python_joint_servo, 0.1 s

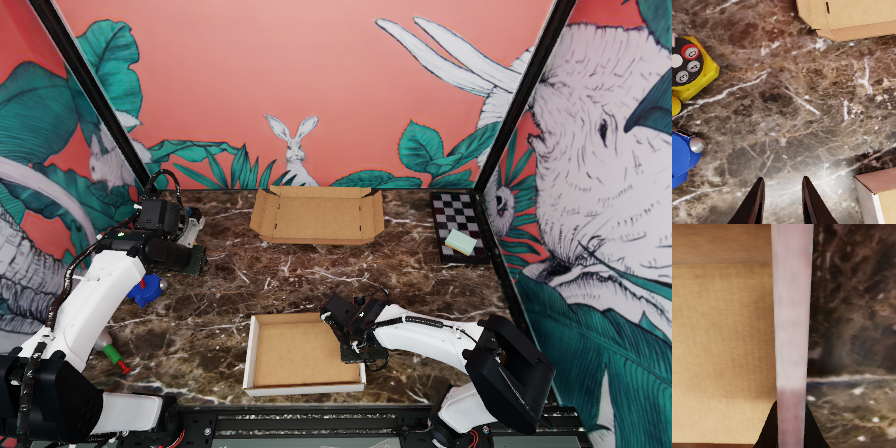R joints 53 83 46 -48 7 51, 159 -124 35, 14 -1 -99, 3 -100 2, 8. L joints -5 78 70 -54 2 4, 330 266 179, 46 -8 -89, -17 -98 0, 29. Camera -126 -58 870, 64 -1 -77, -1 -100 0
right.servo_j([0.932, 1.446, 0.805, -0.846, 0.129, 0.898])
right.gripper.move(0.008)
left.servo_j([-0.087, 1.370, 1.230, -0.939, 0.041, 0.068])
left.gripper.move(0.029)

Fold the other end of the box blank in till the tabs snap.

right.servo_j([0.986, 1.391, 0.787, -0.888, 0.143, 0.978])
right.gripper.move(0.000)
left.servo_j([-0.068, 1.335, 1.242, -0.943, 0.044, 0.080])
left.gripper.move(0.030)
